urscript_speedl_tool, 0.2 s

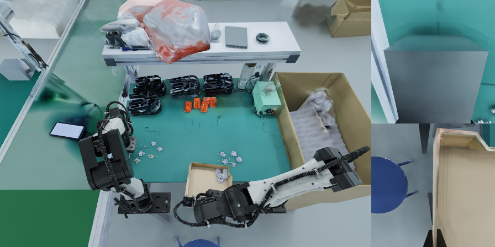R 68 763 96, -28 95 12, 13 -9 99, 2. L -293 813 341, -18 98 -2, 98 18 -1, 43. Camera 844, -1 86 51, 100 2 0

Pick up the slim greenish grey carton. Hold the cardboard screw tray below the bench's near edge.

speedl(in_tool([-0.005, -0.116, 0.005, 0.13, 0.01, -0.40]), a=5) # right
rq_move(255) # right
speedl(in_tool([-0.002, 0.000, -0.002, 0.00, 0.00, 0.00]), a=5) # left
rq_move(255) # left
